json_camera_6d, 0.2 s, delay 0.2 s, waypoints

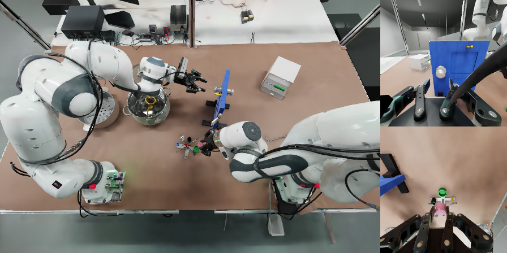R 62 98 814, -41 24 88, -21 92 -34, 32. L 82 -229 863, 94 28 19, -20 92 -34, 56. Camera 935, -1 -35 -94
{"right": {"position": [0.062, 0.098, 0.814], "rotation": [0.888, 0.322, 0.329, -0.205, 0.916, -0.343], "gripper": 0.032}, "left": {"position": [0.082, -0.229, 0.863], "rotation": [0.264, -0.282, -0.922, -0.203, 0.919, -0.339], "gripper": 0.056}}

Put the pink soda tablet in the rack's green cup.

{"right": {"position": [0.049, 0.107, 0.845], "rotation": [0.892, 0.306, 0.332, -0.188, 0.920, -0.343], "gripper": 0.000}, "left": {"position": [0.082, -0.229, 0.863], "rotation": [0.257, -0.283, -0.924, -0.199, 0.920, -0.338], "gripper": 0.056}}
